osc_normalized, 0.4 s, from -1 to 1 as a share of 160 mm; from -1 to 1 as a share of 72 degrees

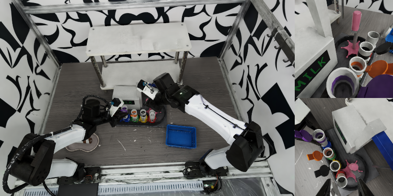R 281 -47 222, 39 51 -77, 84 -54 7, 44. L 281 82 124, 44 -79 -42, -87 -49 0, 32. Camera -144 -34 933, 53 -1 -85, -5 -100 -2

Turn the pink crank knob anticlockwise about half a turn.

[0.150, 0.045, -0.053, -0.056, 0.070, -0.166, 0.08, 0.004, 0.000, 0.005, 0.002, -0.004, -0.001, 0.62]
